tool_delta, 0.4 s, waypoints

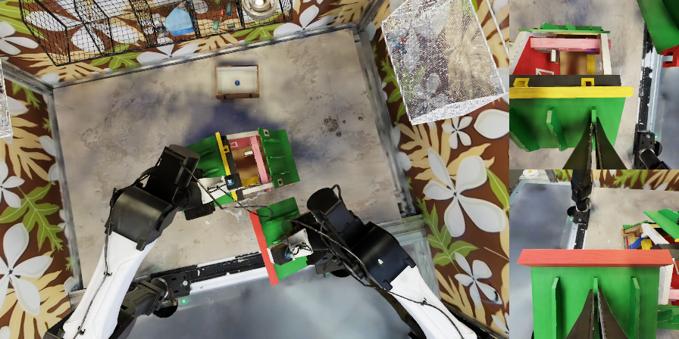R 69 617 -121, -66 72 -22, -30 1 95, 5. L -100 621 -4, 39 92 8, 27 -3 -96, 5. Camera 867, 0 100 8, 100 0 0

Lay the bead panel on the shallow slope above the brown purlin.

R512504518496502503495 L507497496504503502495
